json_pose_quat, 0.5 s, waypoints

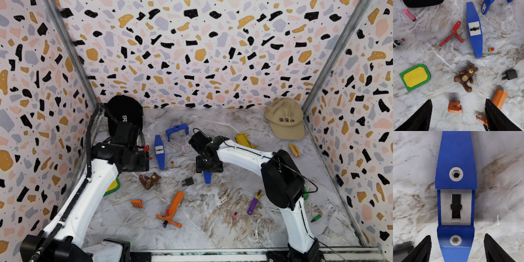R 354 -10 39, 27 0 -96, 2 -100 1, 63. L 282 267 193, 44 1 -90, 5 -100 2, 67. Camera -139 70 867, 65 -3 -76, -2 -100 3
{"right": {"position": [0.354, -0.010, 0.039], "rotation": [0.003, 0.991, 0.011, 0.135], "gripper": 0.063}, "left": {"position": [0.282, 0.267, 0.193], "rotation": [0.003, 0.973, 0.028, 0.228], "gripper": 0.067}}

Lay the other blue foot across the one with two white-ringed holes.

{"right": {"position": [0.344, -0.116, 0.150], "rotation": [-0.104, 0.936, 0.226, 0.250]}, "left": {"position": [0.400, 0.213, 0.103], "rotation": [-0.005, 0.985, 0.099, 0.141]}}
